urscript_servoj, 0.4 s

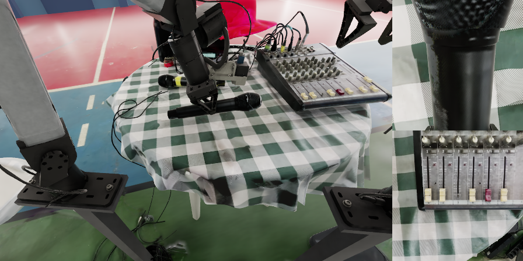R joints 4 69 72 -71 -3 -7, 257 -283 208, 36 8 -93, 20 -98 -1, 92. L joints -46 100 65 -40 12 37, 230 26 55, 4 -33 -94, -99 -10 0, 36. Camera -168 13 338, 73 11 -68, 10 -99 -5
servoj([0.0779, 1.2117, 1.2555, -1.2388, -0.0510, -0.1160]) # right
rq_move(1) # right
servoj([-0.7969, 1.7448, 1.1380, -0.6948, 0.2063, 0.6453]) # left
rq_move(154) # left

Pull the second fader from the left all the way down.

servoj([0.0786, 1.2180, 1.2531, -1.2382, -0.0491, -0.1141]) # right
servoj([-0.7992, 1.8051, 1.0814, -0.6571, 0.1522, 0.6308]) # left
rq_move(255) # left
